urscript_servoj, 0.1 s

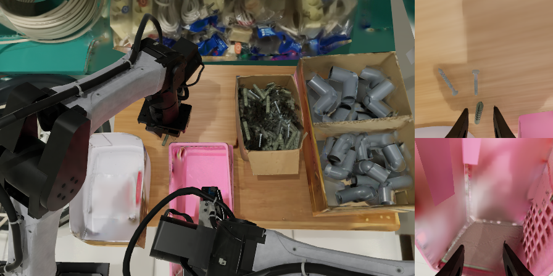R joints 77 97 64 -49 -3 73, 66 10 73, -2 15 -99, 7 -99 -16, 42. L joints -31 130 97 -66 4 -19, 332 102 14, -15 3 -99, -20 -98 1, 27. Camera 59 4 729, 35 1 -94, 2 -100 0
servoj([1.3392, 1.6934, 1.1221, -0.8621, -0.0457, 1.2740]) # right
rq_move(138) # right
servoj([-0.5344, 2.2642, 1.6985, -1.1582, 0.0658, -0.3250]) # left
rq_move(180) # left

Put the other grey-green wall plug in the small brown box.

servoj([-0.5340, 2.2676, 1.6933, -1.1598, 0.0653, -0.3253]) # left
rq_move(255) # left
